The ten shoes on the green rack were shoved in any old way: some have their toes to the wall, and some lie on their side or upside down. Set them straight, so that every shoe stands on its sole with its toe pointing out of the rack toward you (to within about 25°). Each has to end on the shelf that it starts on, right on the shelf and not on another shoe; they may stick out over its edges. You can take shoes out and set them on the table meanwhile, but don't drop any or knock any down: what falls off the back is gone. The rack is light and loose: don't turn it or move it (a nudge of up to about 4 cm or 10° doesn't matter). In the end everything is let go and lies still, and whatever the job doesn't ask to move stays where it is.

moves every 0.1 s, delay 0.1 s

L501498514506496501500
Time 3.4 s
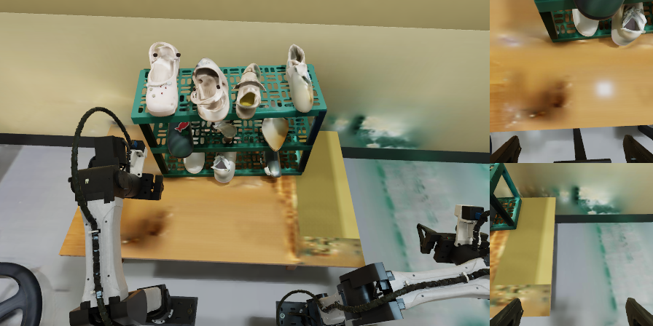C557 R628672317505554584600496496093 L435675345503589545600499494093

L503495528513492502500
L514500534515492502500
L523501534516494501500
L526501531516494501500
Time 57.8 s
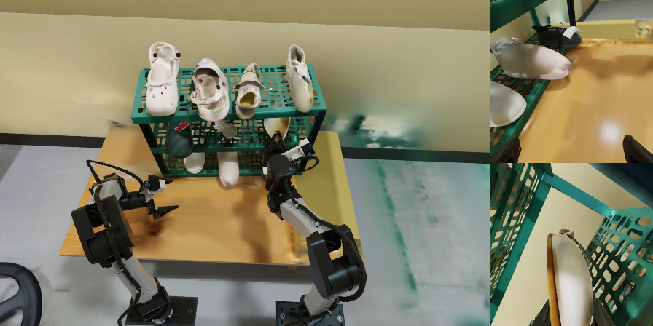C557 R533680398515499599552585493035 L445720362587534537533515407093

R507453493514506477490
R506457493513506476490
R505461493512505476490
R505465493511505475490
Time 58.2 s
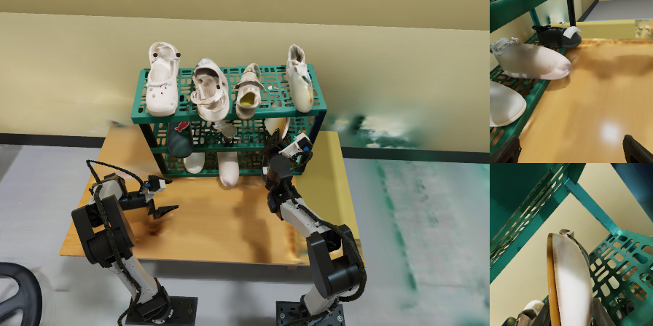C557 R533677398515493599573568493035 L445720362587534537533515407093

R504469493511505475490
R504471493511505475490
R503470494511504475490
R502471495511504475490
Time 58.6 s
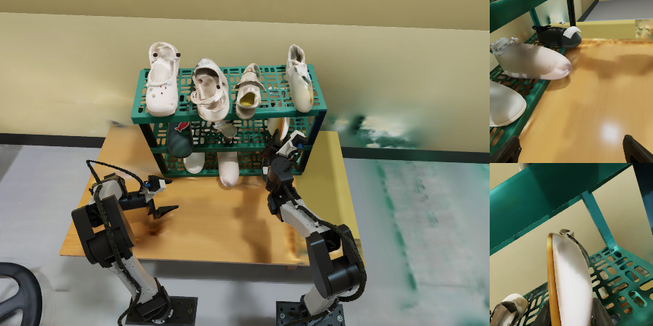C557 R534676397515489598589545491035 L445720362587534537533515407093

R500472496511503475490
R500473496511502474490
R499476496511502474490
R499478497510502474490
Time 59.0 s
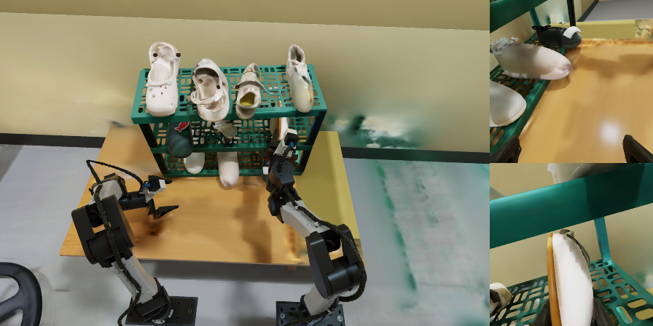C557 R533674396512485598598518490035 L445720362587534537533515407093

R499479497510503474490
R500479497510503474490
R501479496511504474490
R501479496511504475490
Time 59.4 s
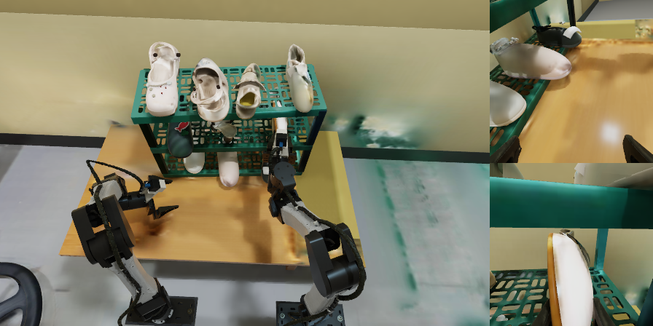C557 R533674396509482598599490489035 L445720362587534537533515407093

R501479496511504475490
R500478496511504475490
R501477495512504475490
R501478495512504475490
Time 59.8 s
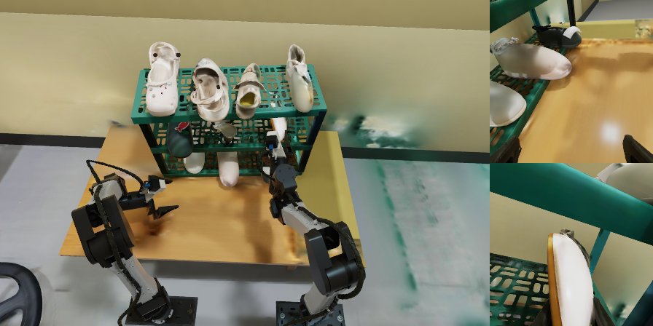C557 R532675396506480598592463487035 L445720362587534537533515407093

R501479495512504475490
R501479495512504475490
R500480495512504475490
R500480494512505475490
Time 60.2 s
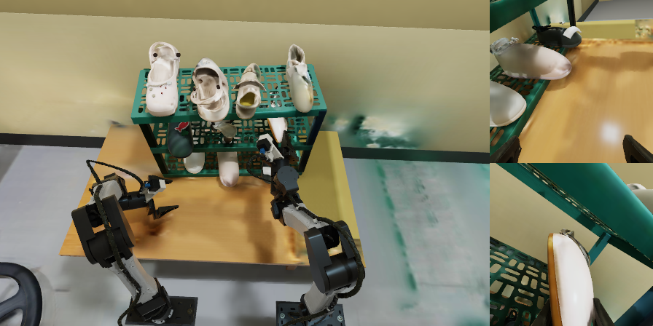C557 R532675396502478598578439485035 L445720362587534537533515407093

R500484495510504475490
R500487496509504477490
R501488497508503482490
R501488497509502485490
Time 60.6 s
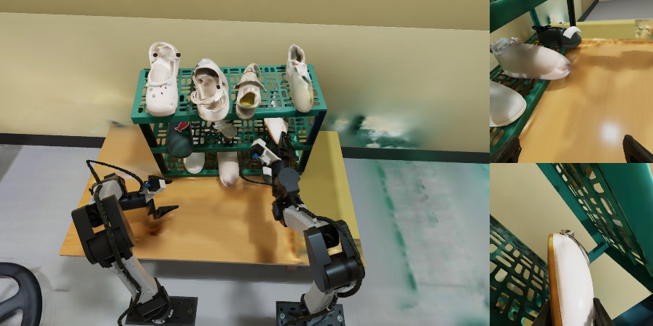C557 R532677395499479598558420484035 L445720362587534537533515407093

R501488497509502487490
R501488497509502488490
R502485497509501492490
R503483497509501494490
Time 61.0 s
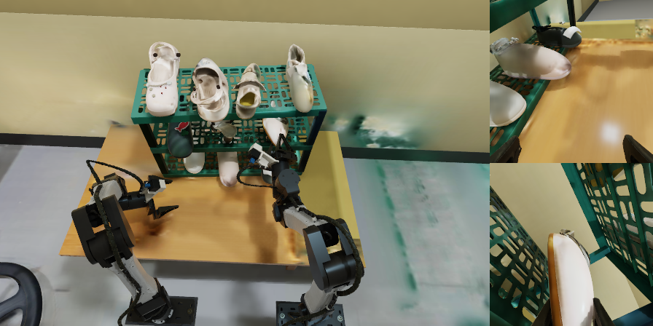C557 R531680395496481598544411485035 L445720362587534537533515407093

R503482497510501495490
R503481497510501498490
R503480497510501500490
R503479497510500502490
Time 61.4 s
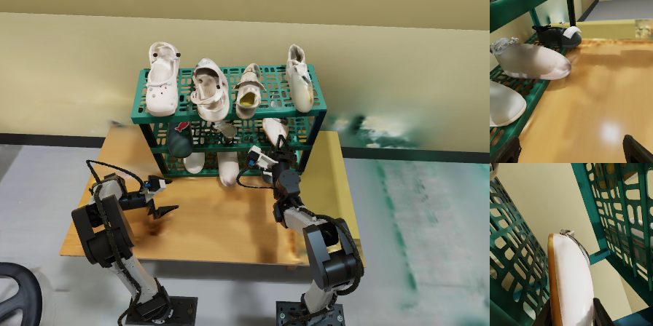C557 R531681395495482598537408485035 L445720362587534537533515407093

R503478497510500503490
R503478497510500503490
R503478497510500504490
R503478497510500504490
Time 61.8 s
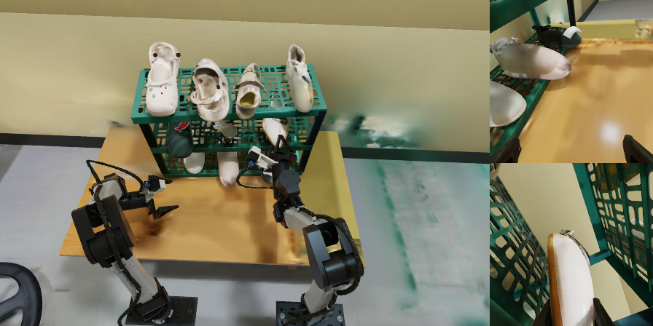C557 R531681395495482598536408485035 L445720362587534537533515407093

R503478497509500504490
R503478497509500504490
R504479497509501504490
R503478497509501504490
R503478497509500504490
R503479497509500504490
R504478497509501504490
R503478497509501504490
R503478497509501504490
R504478497509501504490
R504478497509500504490
R503478497509500504490
R503479497509501504490
R503478497509501504490
R503478497509501504490
R503478497509500504490
R503478497509500504490
R503478497509501504490
R502479496511501499490
R501479496512501495490
R500482495513501489490
R500485495513502485490
R500487495513503482490
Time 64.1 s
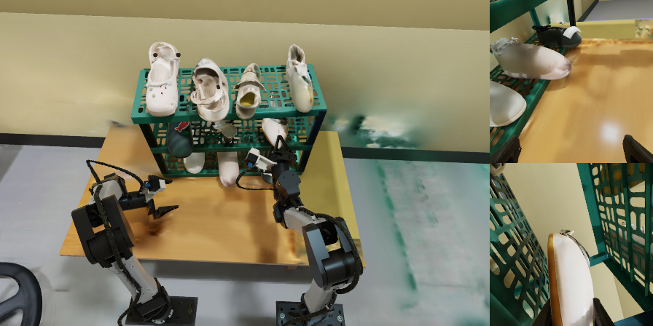C557 R531682395493481598527405484035 L444720362587534537533515407093

R500488495514503480490
R501489495514503482490
R502491495514503484490
R502492495512502489490
